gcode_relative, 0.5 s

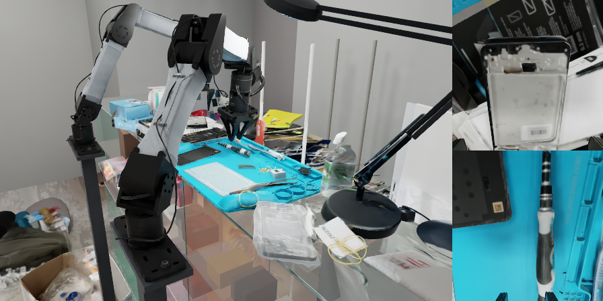R 376 -7 62, 0 17 -99, 99 11 2, 28. L 385 281 90, -5 -10 -99, -92 39 1, 92. Camera -141 -825 371, 48 81 -34, 86 -51 0

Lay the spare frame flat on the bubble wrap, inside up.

T1 G91 G1 X3.7 Y12.6 Z-6.9 A-0.1 B0.0 C0.4 S27.7
T2 G91 G1 X4.1 Y1.2 Z-2.5 A-0.2 B-0.1 C0.0 S92.0
